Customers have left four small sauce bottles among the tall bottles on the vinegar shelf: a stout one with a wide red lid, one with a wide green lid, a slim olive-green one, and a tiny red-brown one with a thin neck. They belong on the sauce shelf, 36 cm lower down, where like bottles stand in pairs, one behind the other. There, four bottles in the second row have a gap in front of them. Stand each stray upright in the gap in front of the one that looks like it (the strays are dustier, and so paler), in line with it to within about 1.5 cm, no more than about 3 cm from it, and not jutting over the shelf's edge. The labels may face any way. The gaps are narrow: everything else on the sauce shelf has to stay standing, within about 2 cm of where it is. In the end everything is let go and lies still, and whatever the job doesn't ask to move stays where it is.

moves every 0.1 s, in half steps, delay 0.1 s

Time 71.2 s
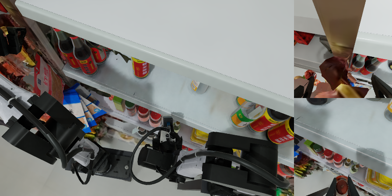C568 R515710304499556583600498502015 L404624352513554583598502483092

R533548484511510504490
R533550484511510502490
R534554486513510501490
R529558492513512503490
R525554494513512501490
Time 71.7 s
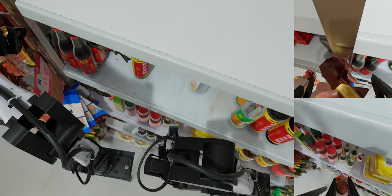C568 R522725300503556583600497499015 L404624352513554583598502483092

R518554500513512503490
R505554503516512509490
R503552505516510507490
R514554507515512505490
R517554513515514505490
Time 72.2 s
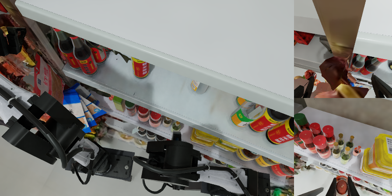C568 R527741298509556582600494492015 L404624352513554583598502483092

R518552517515514505490
R525550521515516505490
R533550530513520505490
R536546531513520503490
R537542531513520501490
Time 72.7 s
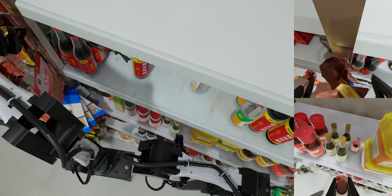C568 R532757300515555582599497484015 L404624352513554583598502483092

R533536528513518501490
R528530527513516501490
R524522523512514499490
R516508519512510499490
R512504518512508499490
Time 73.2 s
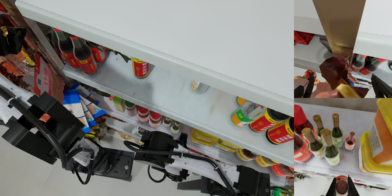C568 R537767304523555580596499473015 L404624352513554583598502483092

R512502516512506497490
R514502515512506497490
R514500515511506495490
R514500515511506495490
R511500514511506495490
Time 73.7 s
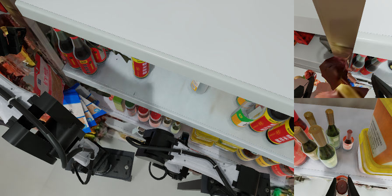C568 R539771306525555580595500470015 L404624352513554583598502483092

R511500514511506495490
R509494512511504495490
R508490510511504495490
R508486508511502495490
R506486509511502495490
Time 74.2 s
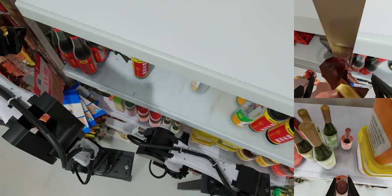C568 R540773306526555579595501468015 L404624352513554583598502483092

R506486509511502495490
R506486509511502494490
R506486507509502494490
R505490505507502496490
R503492503
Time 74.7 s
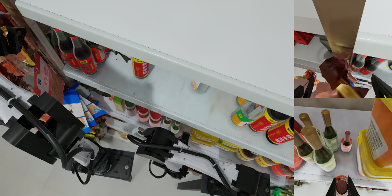C568 R541772307528552581595500467015 L404624352513554583598502483092

R500496502
hold
hold
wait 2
R491494524501510506490
R484488547503520512490
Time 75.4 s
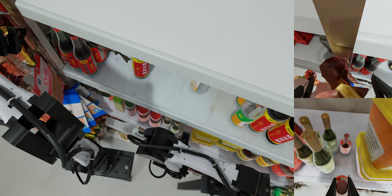C568 R541771308529550581594499467015 L404624352513554583598502483092

R489488562505528511490
R488488566505530513490
R500496547504520509490
R508500529501510506490
R515504513498500500490
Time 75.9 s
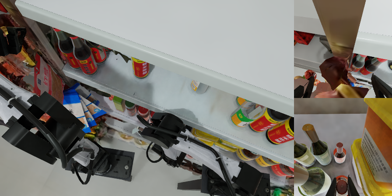C568 R545772316543550575587500450015 L404624352513554583598502483092

R517508504495498495490
R521512502492496492490
R517516504492496493490
R510514510493496495490
R504512509493494497490
